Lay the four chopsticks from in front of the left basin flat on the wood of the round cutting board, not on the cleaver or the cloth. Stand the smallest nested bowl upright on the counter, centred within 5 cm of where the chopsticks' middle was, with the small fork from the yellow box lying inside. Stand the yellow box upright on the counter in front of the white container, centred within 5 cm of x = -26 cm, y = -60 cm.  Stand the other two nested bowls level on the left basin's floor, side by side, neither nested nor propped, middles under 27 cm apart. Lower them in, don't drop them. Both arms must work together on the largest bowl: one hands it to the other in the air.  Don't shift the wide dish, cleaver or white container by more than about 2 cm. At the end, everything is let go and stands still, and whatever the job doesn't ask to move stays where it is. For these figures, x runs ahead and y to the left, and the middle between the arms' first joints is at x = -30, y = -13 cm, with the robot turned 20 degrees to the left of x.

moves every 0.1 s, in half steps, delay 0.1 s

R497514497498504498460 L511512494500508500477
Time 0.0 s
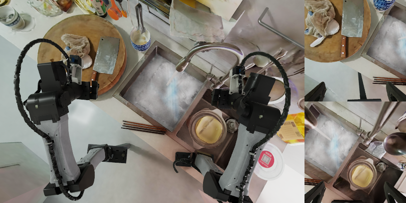C578 R570663292501589546600501495093 L435661302503589546600500492093

R494528493497506495460 L522524487498518502477
R488564482491514488460 L547548471498540502487
R481582478492522481465 L569560460501558504500
R480604472490530473475 L586570451503572503500
R486614474491538469492 L592572452505578503500
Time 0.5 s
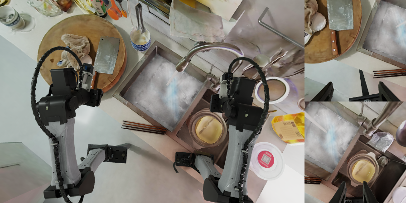C578 R566677287506593536600496492024 L441671296510592539597501474070

R491620475492544465500 L593576455507580503500
R493622479496548462500 L593578457507582503500
R495620478498550462500 L594578459507582503500
R496620480498550462500 L594578459506582501500
R498622480498548464500 L593578457506580499500
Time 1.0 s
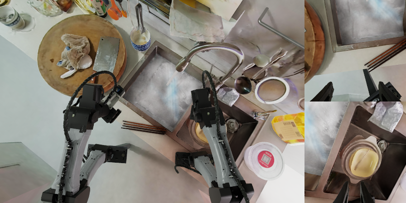C578 R559705278531594517594473478020 L459690284524594526571501429070

R500622480501546465500 L591578456504580499500
R514614481504538472500 L593578455504580499500
R523608485508530478500 L593580457503578497500
R533586491513520485500 L586578461502572498500
R533572499514512491500 L578570465501564496500
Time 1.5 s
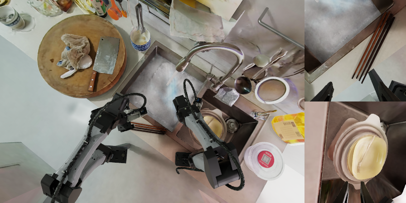C578 R560732271548588501582455464020 L476709274530595508525500403070

R528546506515506493500 L563548478503550495500
R524532509511504494500 L550534483503538493500
R519520510507500494500 L537522490501526494500
R519516504505498493500 L526516488499520494500
R518512498500498492500 L520514488497516497500
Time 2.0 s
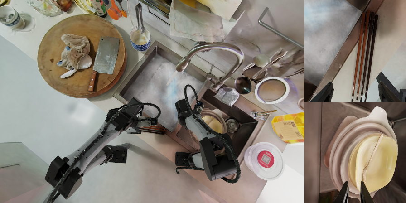C578 R563742271548587504580458457020 L486718270530595500497501400070

R517510494498498492500 L515512484497512497500
R517506494498498492500 L513512485495510497500
R519506494498498490500 L511512485495510497500
R517504492496498491500 L509510486495508497500
R517502492496498491500 L509508486495508497500
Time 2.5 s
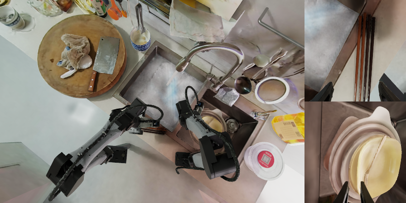C578 R563744271548587506580459456020 L489720269531595499491502400070

R517500492496498491500 L507506486494506499500
R516498490496498491500 L505504487494504499500
R514498491496500491500 L503504487494504499500
R514498491496500491500 L504500489495504497500
R514498491494500491500 L504500489495502497500
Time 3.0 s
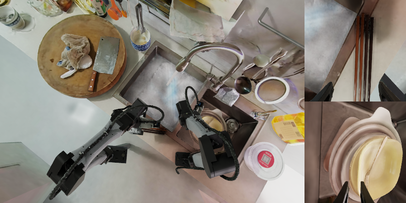C578 R564745272548587506580459457020 L489721269531595498489501401070

R514496491494498491500 L504500489495502497500
R514496491496498491500 L504500489495502497500
R514496491496500493500 L504500489495502497500
R514496491496500493500 L502500489495502497500
R514496491496500493500 L502500489495502497500
R512496491496498493500 L502502489
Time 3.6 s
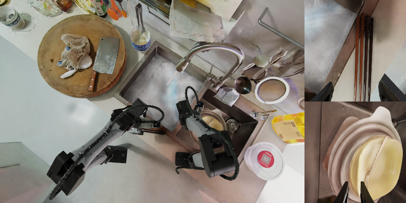C578 R564745271548587506580459457020 L490721269531595498489501401070

R512496491496498493500 L502502489
R512494491496498491500 L502500491
R512494491496500491500 L502500491
R512494491496500493500 L502500491
R514494491496500493500 L502500491
R512494491496500493500 L502500491
R512494491496498491500 L500500492
R512494491496498493500 L501500494
R512494491496498493500 L501498496
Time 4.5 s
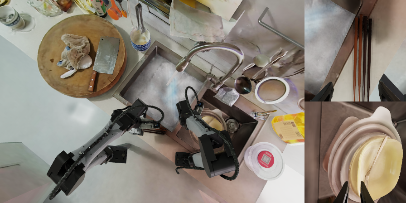C578 R564745271548587506580458457020 L490721268532595497489501401070

R512494491496500493500
R512494491496500493500
R512494491496500493500
R512494491496498493500
R516500490495498495500 L499514494
R521506491495500497500 L498528492
R523510491496500499500 L498548490498502500500
R518514490 L501558494
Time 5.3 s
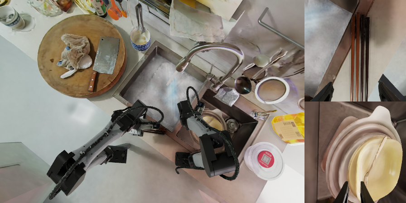C578 R565745271548587505580459456020 L489723266531595495488499401070

R514516489494496499500 L506554499
R512518487494496499500 L506544501
R512520487494498499500 L510530506505500497500
R512520487 L510524508505500497500
R510520488 L508520507
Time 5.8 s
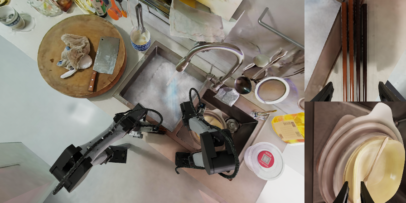C578 R568748270548588505580459457020 L489732264531595494486498401070

R510516488 L503518505
R508514488 L501516504
R508512488 L500516502
R506510489 L500514502
R506510489 L498514502
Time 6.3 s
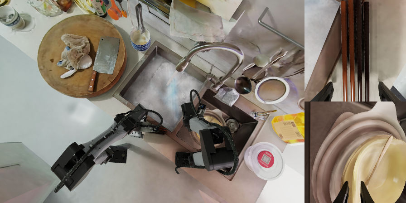C578 R569751269548588505580459457020 L490735264532595495485500401070

R506508489 L498510502
R506506489 L498510500
R504504489 L498508502
R504504489 L496508501
R504504489 L496506501
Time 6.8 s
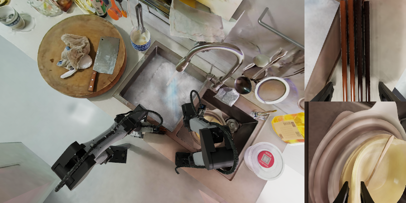C578 R569751269548588505580459457020 L490736264532594496485500401070

R504504489 L496506501
R503504487 L496506501
R504504489 L496506501
R504502489 L496506501
R502502491 L496506501
R502502491 L496506501
R502502491 L496506501
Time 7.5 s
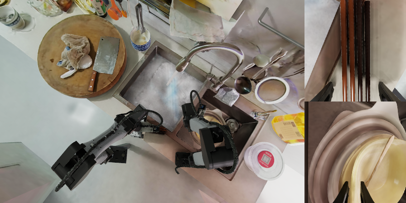C578 R569752269548588505580459457020 L490736264532595496486500401070

R502502491 L496506501
R502502491 L496506501
R502502491 L496506501
R503500493 L496504501
R501500496 L498504500
L498504500
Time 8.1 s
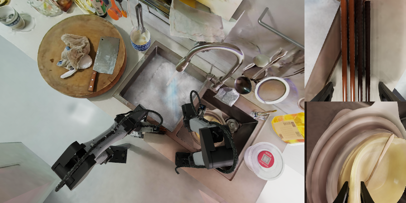C578 R569752268548588504580458457020 L490736264532595496486500401070

L498504500
L496504501
L496504501
L496506501
L498506500
L498504500
L498504500
R502500498500500498479 L496506501500500502460
R502500500500500498479 L496506501500500502460
R502500500500500500493 L496506499498500502467
R493504504501500506500 L494506499499500504488
R487506505504502509500 L492506500499500504494
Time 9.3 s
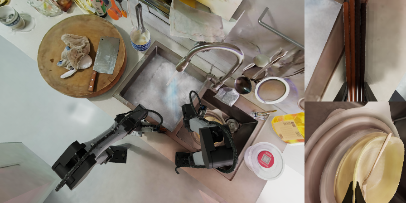C578 R571751267553585503578453459004 L491736265534594496486500401025

R487508507504502509500 L491506498
R487490507503502505497 L491488498
R487472507502502502497 L493470497499502504495
R487438507501502494497 L488430501501502504505
R489410506499502488498 L487388507
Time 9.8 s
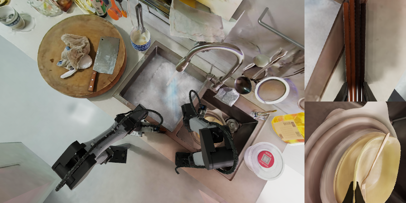C578 R571749267553585502578452460003 L490735264532594494486498401025

R495384503496502480498 L479360517
R505370495490504473498 L463356520
R515378484488504472498 L449386509497502505500
R518390478488504474498 L448412495493506508500
R519412475489504478498 L458436487491508506500
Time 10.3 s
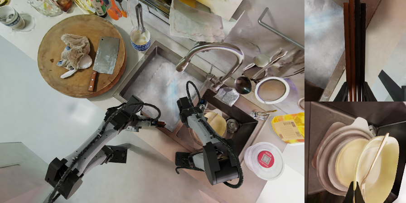C578 R568731271558581500575446461002 L487712271533594499490503401026

R517428482494502483498 L470446486494508501500
R514444489497500486498 L481456490498508498500
R511452494502500489498 L488462490499508496500
R508460500504500491498 L494464493501506496500
R507464505507500492498 L497464497501506494500
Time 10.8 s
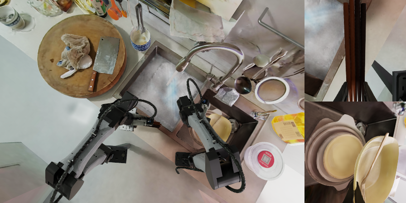C578 R569723267563578494571440464002 L481707270529595495488498401026

R506470507507498492498 L499468496503506493500
R506472507509498494498 L502472498503504493500
R506474507509498494498 L501474496503504493500
R504476509509498494498 L503474497503504493500
R506478509507498492498 L503474497503504493500
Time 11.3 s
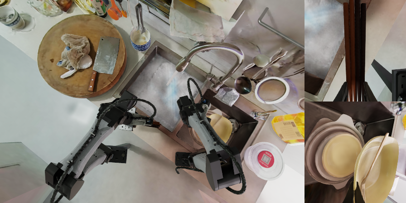C578 R569721267563578494571440464002 L481706270529595495487498401026

R506478509507498492498 L504474499503504493500
R506478509507498492498 L504474499503504493500
R504478509507498492498 L504474499503504493500
R504478509507498494498 L504476499503502493500
R504478509507498494498 L504476499503502493500
R506478509507498494498 L504476499503502493500
R504478509507498494498 L504476499503502493500
R506480509507498494498 L504476499503502493500
R504478509507498494498 L504478499503502493500
R504478509507498494498 L502484498503502495500
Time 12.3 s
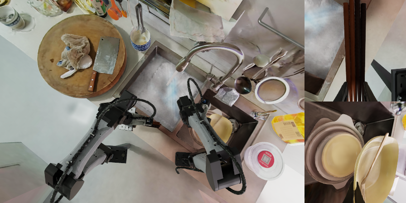C578 R569721267563578494571439464002 L481704270531595495487499401026

R504478509507498494498 L500492498
R504478509507498494498 L500496498
R504478509507498494498
R504482507507498494498
R505488505505500495498
